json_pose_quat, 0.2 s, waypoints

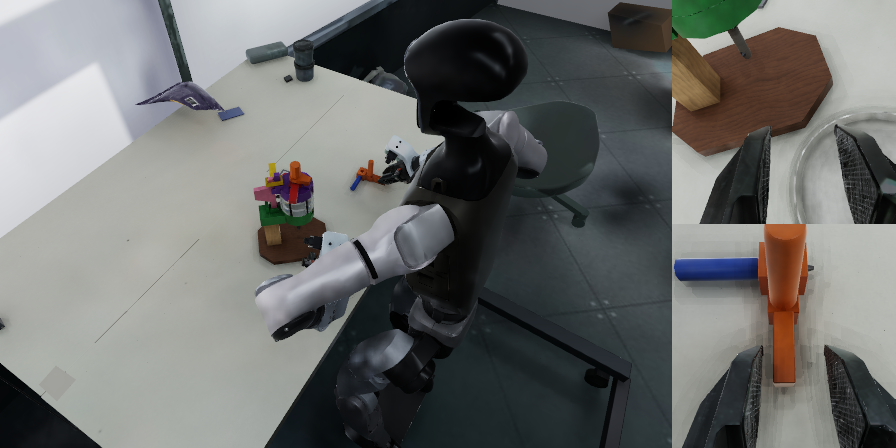R 227 -252 22, 76 6 -65, 9 -100 1, 27. L 204 66 72, 58 -65 -49, -81 -51 -28, 30. Camera -109 506 825, 34 -54 -77, -84 -53 0
{"right": {"position": [0.227, -0.252, 0.022], "rotation": [0.015, -0.907, -0.042, -0.419], "gripper": 0.027}, "left": {"position": [0.204, 0.066, 0.072], "rotation": [0.130, 0.717, -0.477, 0.490], "gripper": 0.030}}

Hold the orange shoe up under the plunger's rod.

{"right": {"position": [0.232, -0.249, 0.017], "rotation": [0.022, -0.906, -0.047, -0.420], "gripper": 0.026}, "left": {"gripper": 0.031}}
